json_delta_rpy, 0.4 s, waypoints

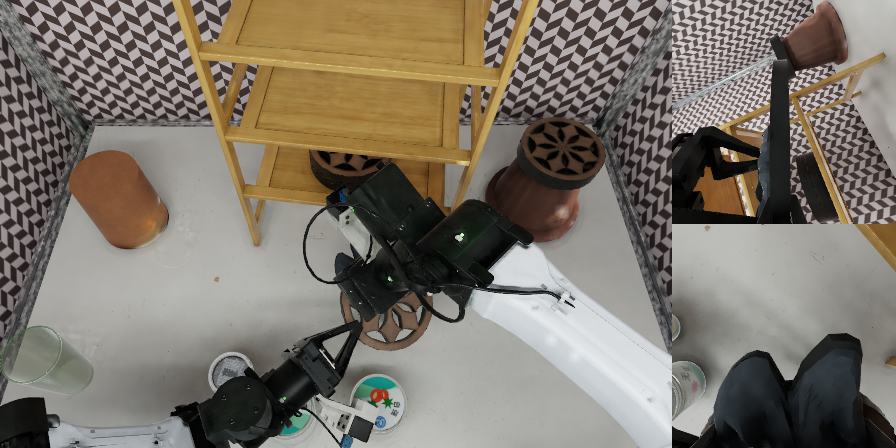R 278 -45 224, 30 28 -91, 66 -75 -1, 73. L 214 -21 187, 68 -73 -3, 28 30 -91, 9. Camera 2 -8 830, 51 1 -86, 1 -100 -1

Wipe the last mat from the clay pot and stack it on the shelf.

{"right": {"position": {"x": -44.8, "y": -42.6, "z": -28.2}, "rotation": {"roll": -0.1, "pitch": 0.6, "yaw": 0.5}, "grip": 0.34}, "left": {"position": {"x": 0.9, "y": 0.5, "z": 18.6}, "rotation": {"roll": -2.1, "pitch": -2.0, "yaw": -1.2}, "grip": 0.00}}
